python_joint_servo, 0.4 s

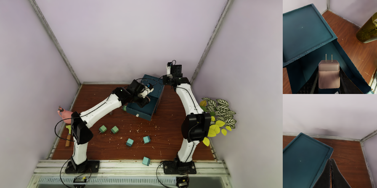R joints 5 105 104 -37 0 0, 533 -251 291, 79 7 -61, 10 -100 0, 0. L joints -48 115 116 -49 2 4, 362 -91 248, 42 -52 -75, -78 -63 0, 40. Camera -113 -58 898, 63 0 -77, 1 -100 1
right.servo_j([0.082, 1.828, 1.815, -0.646, 0.002, -0.008])
right.gripper.move(0.000)
left.servo_j([-0.842, 2.014, 2.032, -0.848, 0.042, 0.066])
left.gripper.move(0.040)

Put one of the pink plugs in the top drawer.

left.servo_j([-0.846, 2.057, 2.048, -0.890, 0.029, 0.065])
left.gripper.move(0.000)
